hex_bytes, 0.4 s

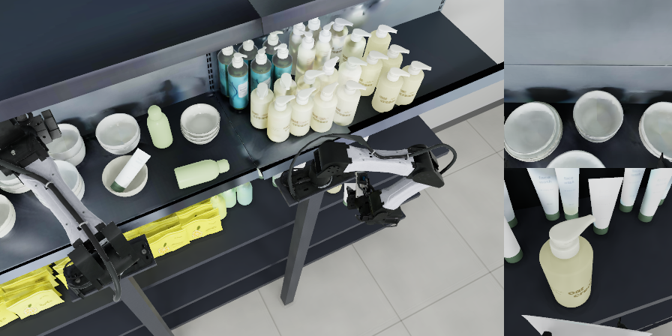R 383 1437 827, -13 45 89, 99 -1 15, 37. L -521 807 630, -34 54 77, 91 -2 42, 92. Camera 1116, 0 84 54, 100 0 0

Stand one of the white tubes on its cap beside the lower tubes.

80B8048007FD7FC802FFF800800800800800800000
